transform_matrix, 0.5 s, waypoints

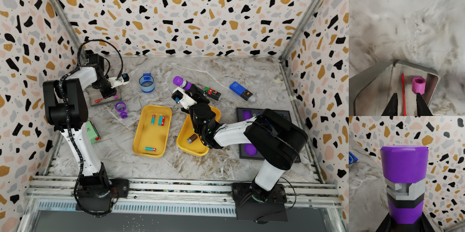R 367 -37 189, 98 20 -3, 16 -69 70, 35. L 456 347 44, 32 -4 -95, -83 -49 -26, 24. Camera -136 0 842, 50 3 -87, 3 -100 -2
right matrix: -0.121 0.163 0.979 0.367 0.695 -0.690 0.201 -0.037 0.709 0.705 -0.030 0.189; gripper: 0.035
left matrix: 0.456 -0.832 0.316 0.456 -0.869 -0.492 -0.040 0.347 0.189 -0.257 -0.948 0.044; gripper: 0.024

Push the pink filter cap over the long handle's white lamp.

right gripper: 0.021
left matrix: 0.458 -0.842 0.283 0.452 -0.870 -0.491 -0.051 0.344 0.182 -0.223 -0.958 0.036
